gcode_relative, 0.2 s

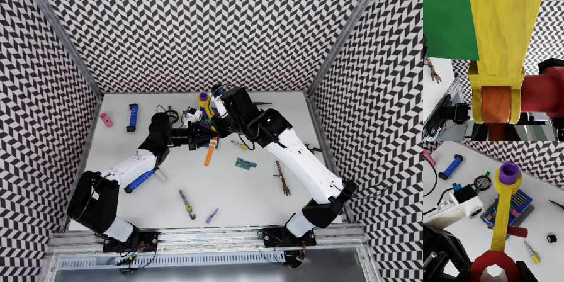R 335 -31 333, 60 37 -71, 53 -85 1, 42. L 303 -14 280, 1 -100 -2, 0 -2 100, 16. Camera -92 19 943, 49 -3 -87, -3 -100 2

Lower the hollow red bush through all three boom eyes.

T1 G91 G1 X0.0 Y0.0 Z0.3 A0.0 B0.0 C0.0 S0.0
T2 G91 G1 X0.0 Y0.0 Z0.0 A0.0 B0.0 C0.0 S0.0
